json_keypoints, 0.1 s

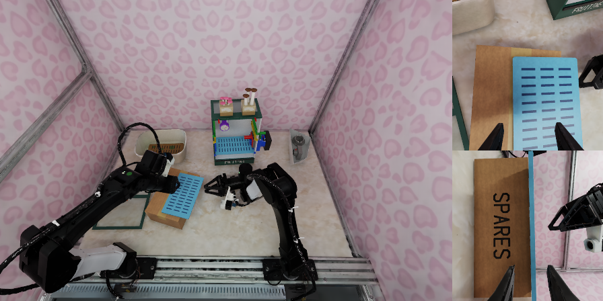R 295 21 92, -23 97 -1, 1 1 100, 35. L 276 162 161, 44 -24 -86, -25 -96 14, 55. Camera -145 -62 880, 64 0 -77, 1 -100 0
{"right": {"points": [321.9, -96.1, 93.3, 294.1, 20.4, 64.7, 295.0, 21.0, 120.1]}, "left": {"points": [223.0, 191.2, 264.0, 267.1, 125.8, 166.0, 285.7, 198.0, 155.2]}}

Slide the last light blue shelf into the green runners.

{"right": {"points": [322.0, -96.1, 97.6, 294.6, 20.7, 69.4, 294.5, 20.8, 125.1]}, "left": {"points": [222.8, 191.1, 263.8, 266.7, 125.4, 165.8, 285.6, 198.4, 154.9]}}
